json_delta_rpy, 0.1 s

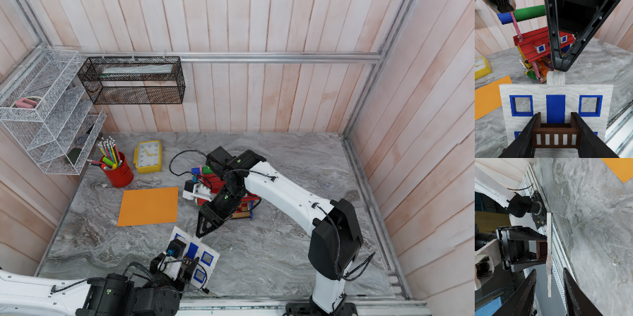R 173 24 215, -43 58 -69, 63 -36 -69, 37. L 118 68 168, 77 -45 -45, -52 -85 -5, 50. Camera -124 -62 877, 64 -1 -77, -1 -100 0

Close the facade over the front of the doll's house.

{"left": {"grip": 0.40}}
